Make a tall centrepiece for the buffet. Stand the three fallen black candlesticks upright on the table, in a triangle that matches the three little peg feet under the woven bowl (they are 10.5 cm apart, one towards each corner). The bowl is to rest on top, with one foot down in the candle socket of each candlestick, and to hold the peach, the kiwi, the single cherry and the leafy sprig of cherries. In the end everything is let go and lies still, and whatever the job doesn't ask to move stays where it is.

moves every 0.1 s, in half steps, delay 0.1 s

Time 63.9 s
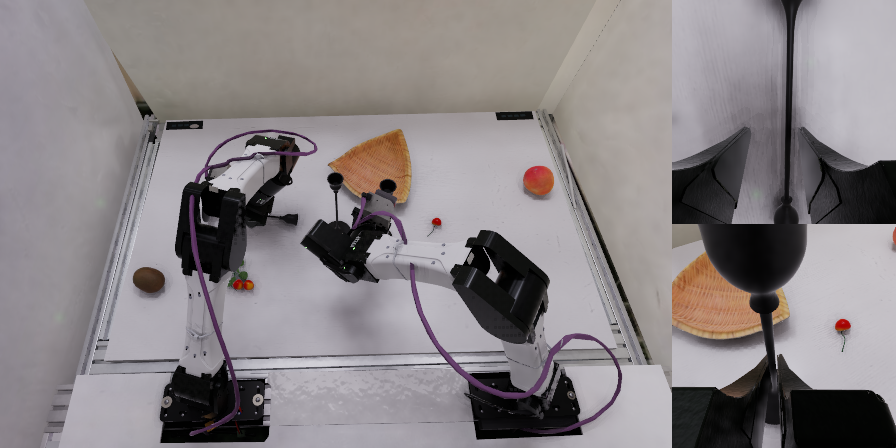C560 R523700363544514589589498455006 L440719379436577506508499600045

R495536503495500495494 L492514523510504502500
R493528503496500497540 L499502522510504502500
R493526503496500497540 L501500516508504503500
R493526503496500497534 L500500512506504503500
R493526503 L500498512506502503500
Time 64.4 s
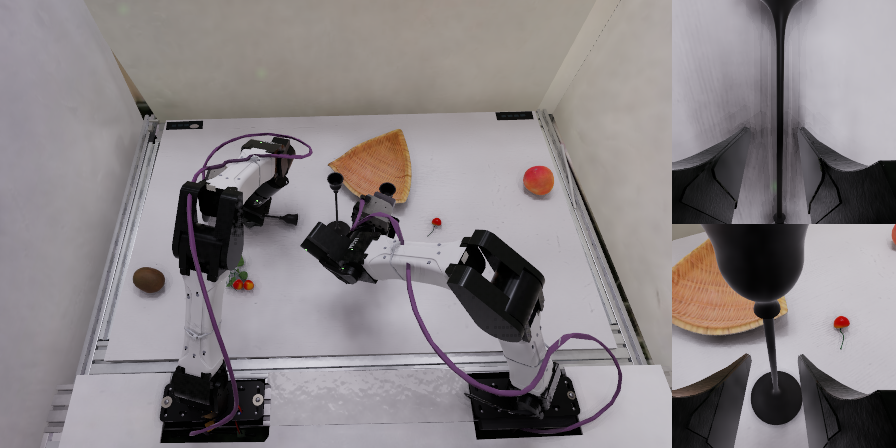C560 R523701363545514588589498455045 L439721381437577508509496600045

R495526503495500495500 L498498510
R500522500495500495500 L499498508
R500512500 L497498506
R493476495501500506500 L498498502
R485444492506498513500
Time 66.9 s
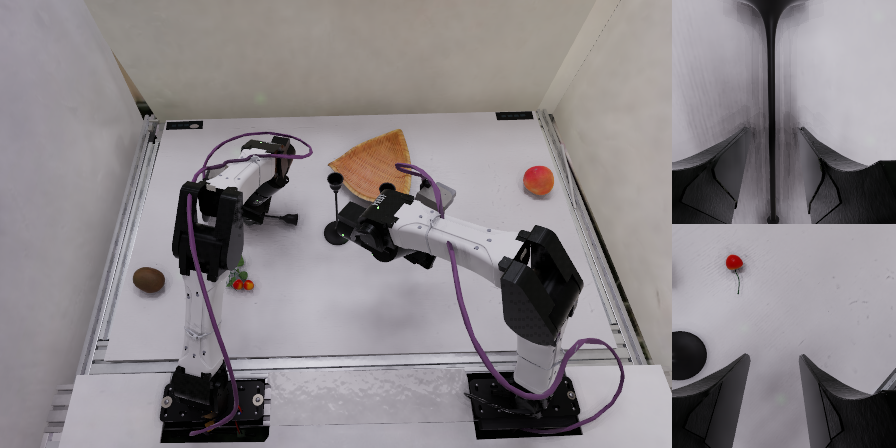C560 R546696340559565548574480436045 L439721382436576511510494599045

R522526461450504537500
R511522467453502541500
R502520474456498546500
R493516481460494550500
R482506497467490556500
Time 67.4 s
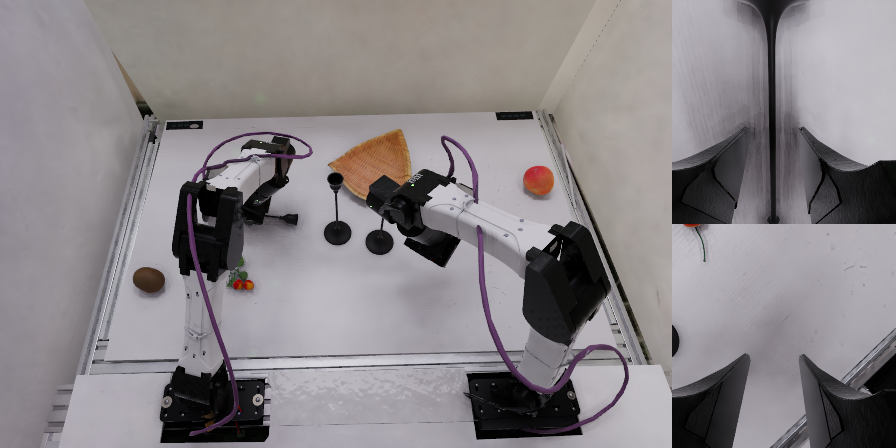C560 R549700337545586526575480437045 L439721382436576510510494599045

R472496512474486561500
R466498525478482561500
R462502535482480562500
R458494546490476563500
R457490556496474564500
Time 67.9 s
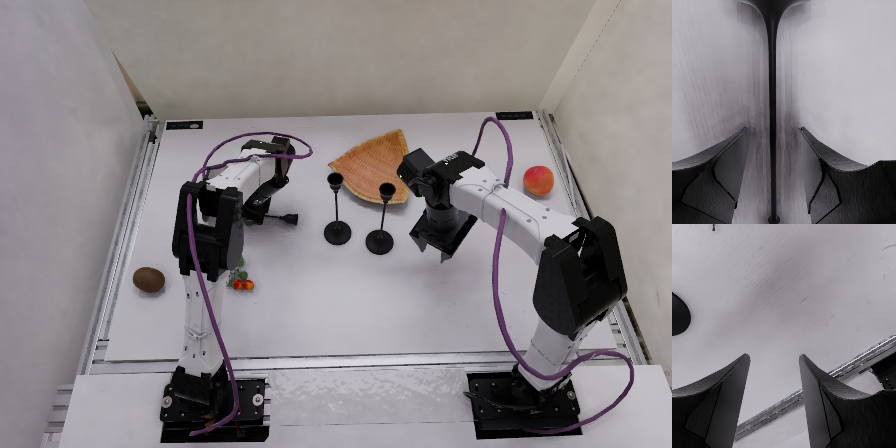C560 R547700341515598513581495441045 L439721382436576510510495599045

R461488567500472563500
R464488573504470563500
R469486582510470562500
R472480585516468563500
R477476592523466562500
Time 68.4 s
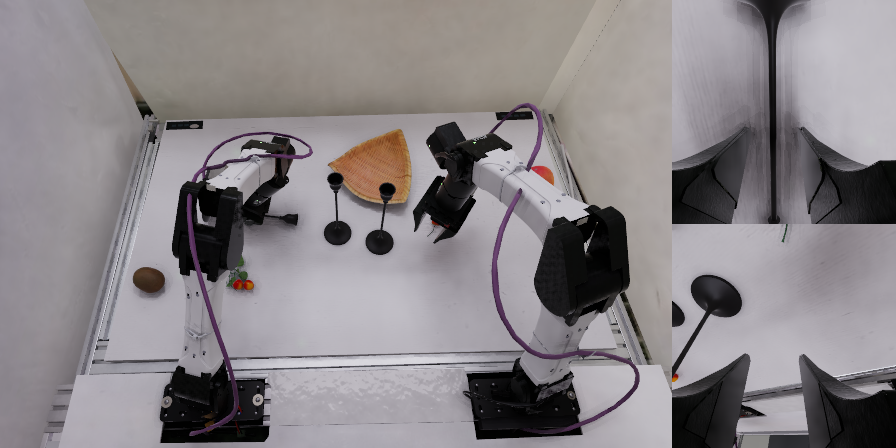C560 R545699355480597513583524450045 L439721382436576510510495599045

R480474598529466561500
R488474603533464558500
R494474604538464557500
R490476575532470543500
R496476574536472542500
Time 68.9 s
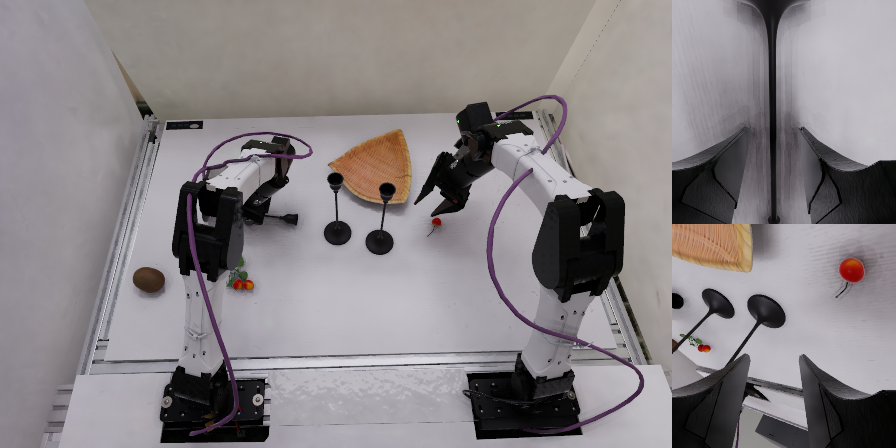C560 R547699371455587520579549464045 L439721382436576510510495599045

R502476577538470542500
R501474571535474538500
R513482581538476538500
R518486580542474539500
R510482566539476535500
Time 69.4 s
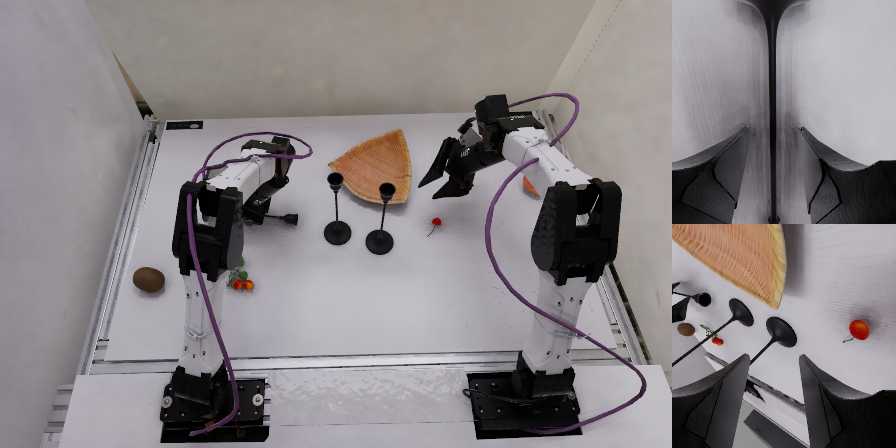C560 R550700382439575525572566478045 L439721382436576510510495599045

R517488574543474535500
R518492576547474536500
R513488569543476533500
R509504560540478531500
R499510546534478528500
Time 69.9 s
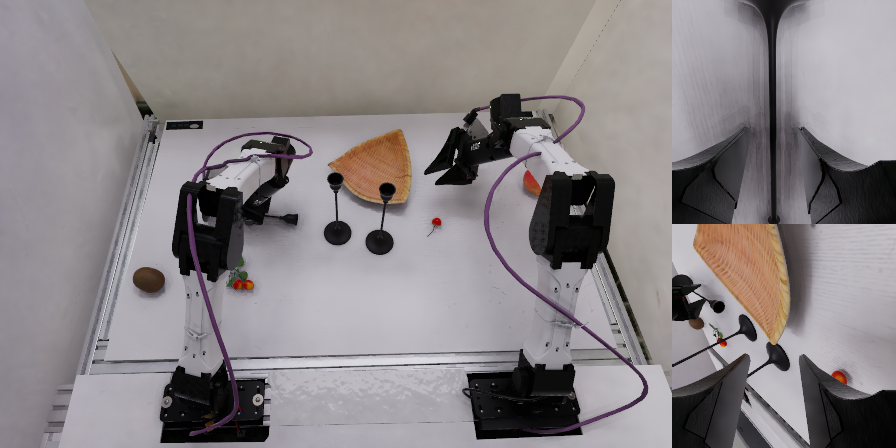C560 R554706395427561531563578495045 L439721382436576510510495599045

R491510543532480527500
R492506537530482525500
R489498529525484520500
R486486524524488516500
R482478522522490512500
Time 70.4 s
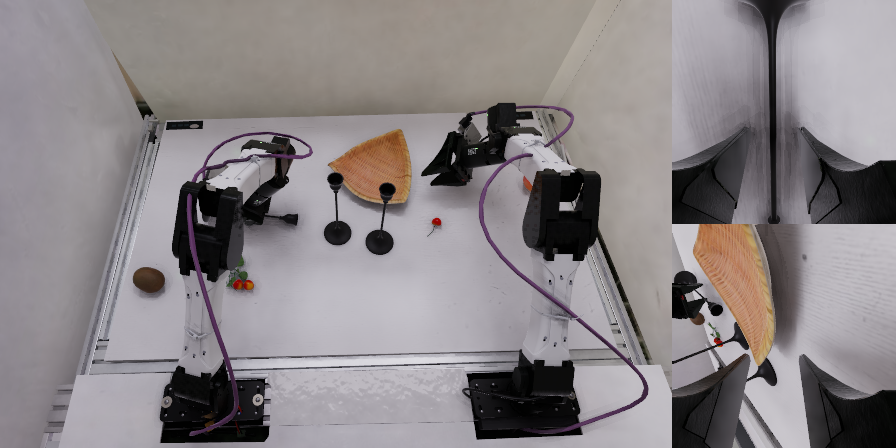C560 R553713399422555530558582502045 L439721382436576510510495599045

R479480515520490511500
R480484513517490511500
R476486510515490510500
R472490508513490510500
R472490508513490510500
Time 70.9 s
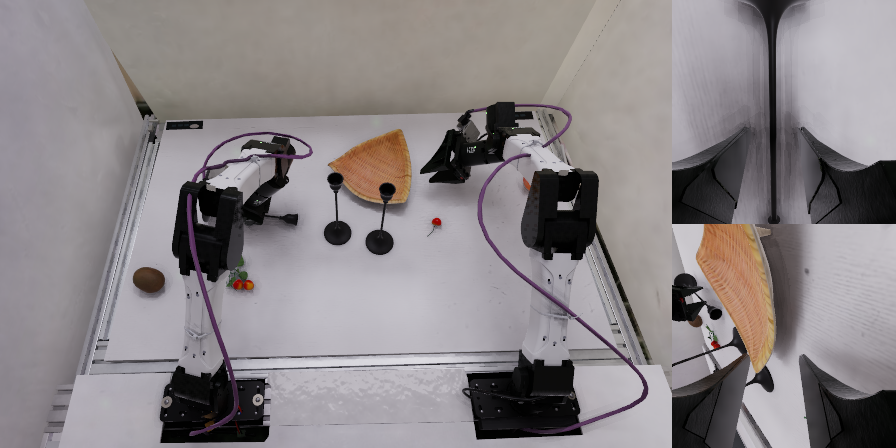C560 R551713400421554531558581505045 L439721382436576510510495599045

R478486509513492510500
R486484510513494510500
R491482509513494510500
R491482507511494510500
R491484505511494510500
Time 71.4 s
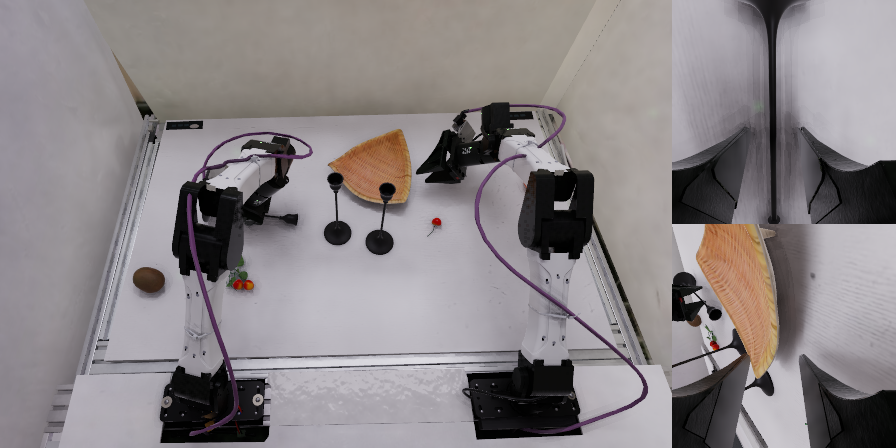C560 R550713401421553531558581507045 L439721382436576510510495599045

R491484503509494509500
R494488501507494509500
R496492497503496507500
R498498498
hold
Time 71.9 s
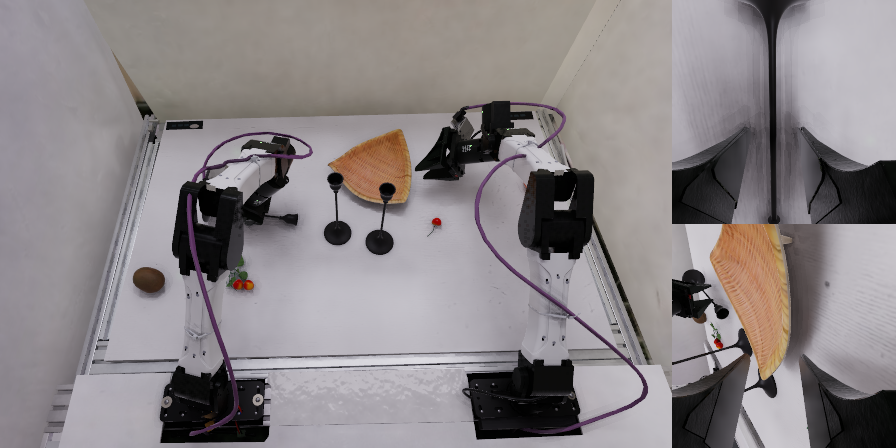C560 R549711402418548531553584512045 L439721382436576510510495599045

R503504496
R503506496
R502506498
R502506498
R502504498
R502504498
R502504498
R502504498
R500504498
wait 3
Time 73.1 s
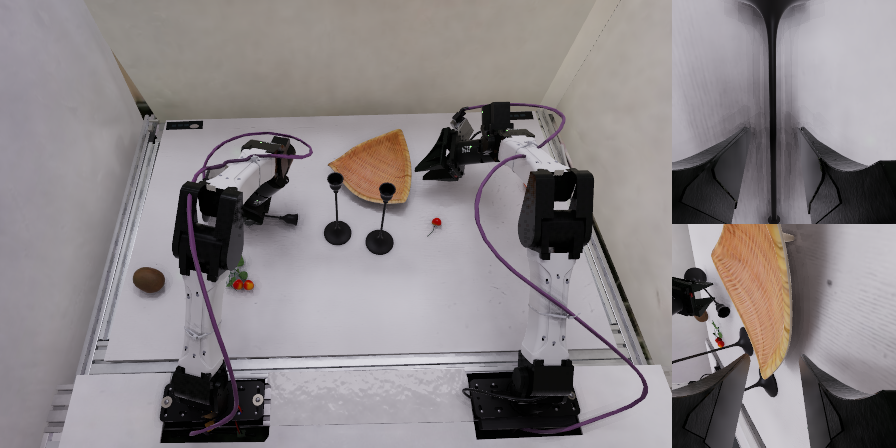C560 R549711401418548531553584512045 L439721382436576510510495599045

hold
R487510506 L500500500500500500460
R474520512 L500500500500500500460
R461530518 L500500500500500500468
R448536522 L500500500500500500495
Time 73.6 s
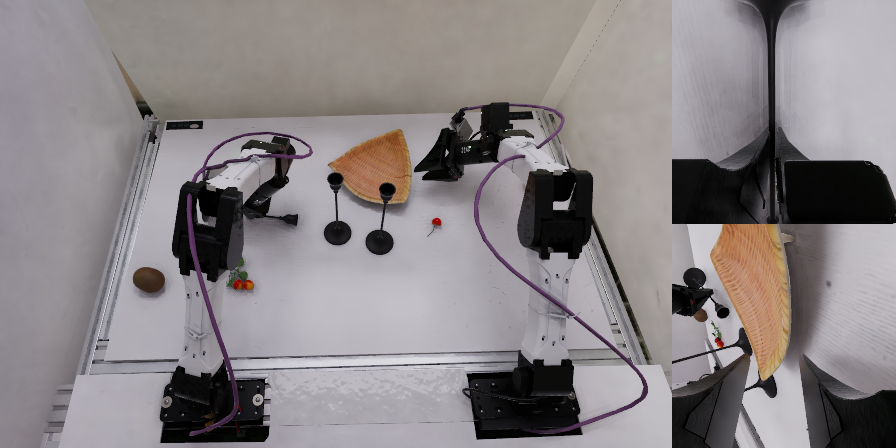C560 R546715401417548529553584511045 L439721382436576510510495599006

R445530526 L500500500500500500495
R448520532505504497500 L500500500500500500495
R458506538507506497500
R465500543509506497500
R476492537508506499500 L500470502
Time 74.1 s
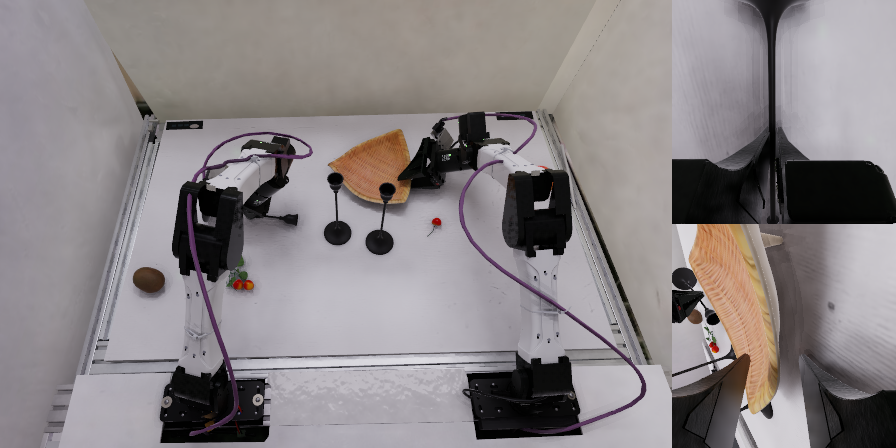C560 R538721402417549527553584510045 L439721382436576510510495599006

R487490530508506499500 L499440504
R492492523506504499500 L499438506
R495492519507504497500 L512416504506500491495
R495492519507504497500 L519408493505500483495
R495492519507504497500 L522410487505502481495
